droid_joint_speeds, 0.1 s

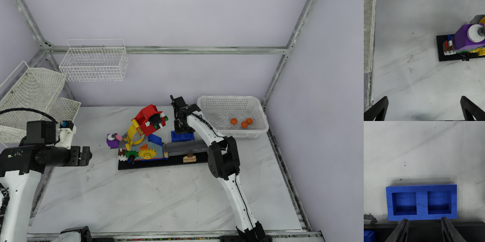R joints 27 144 135 -63 7 21, 514 -73 65, 34 3 -94, 8 -100 0, 43. L joints 7 63 79 -75 4 5, 249 323 267, 52 -1 -86, 0 -100 1, 93. Camera -120 -41 891, 65 -2 -76, -2 -100 1

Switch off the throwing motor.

[0.00, 0.00, 0.01, 0.00, 0.00, 0.00, 0.54, 0.00, 0.00, 0.00, 0.00, 0.00, 0.00, 0.00]
